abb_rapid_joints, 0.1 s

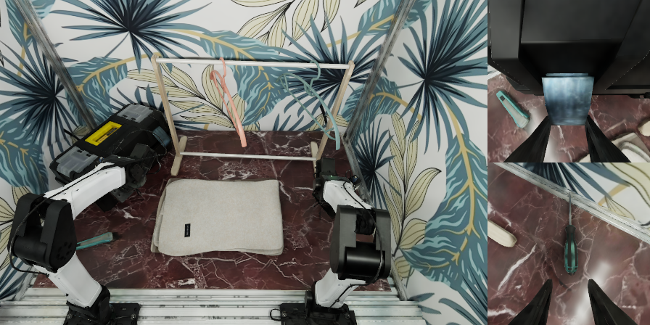R joints -7 92 56 -34 23 50, 331 -410 68, 25 -43 -87, -87 -49 -1, 48. L joints -15 98 72 -51 -40 -71, 363 320 123, 31 58 -75, 87 -50 -2, 46. Camera -144 -86 884, 63 -1 -77, 0 -100 1
T_ROB_R: MoveAbsJ [-6.6,91.6,55.9,-34.1,23.1,49.9], vmax, fine, tool0;
T_ROB_R: g_MoveTo 47.9;
T_ROB_L: MoveAbsJ [-14.9,97.9,71.7,-51.4,-40.2,-70.7], vmax, fine, tool0;
T_ROB_L: g_MoveTo 46.1;

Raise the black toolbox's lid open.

T_ROB_R: g_MoveTo 48.3;
T_ROB_L: MoveAbsJ [-12.0,94.1,83.7,-68.3,-38.6,-71.8], vmax, fine, tool0;
T_ROB_L: g_MoveTo 33.9;
